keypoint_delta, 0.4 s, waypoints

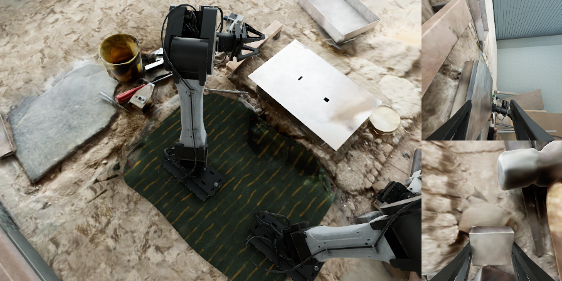R 526 696 93, 16 97 17, 72 0 -69, 60. L 153 569 582, 99 13 6, 14 -99 -7, 64. Camera 688, 0 92 39, 100 0 0

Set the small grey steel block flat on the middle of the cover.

R497445502529501471470501528 L492488493500500515497509499
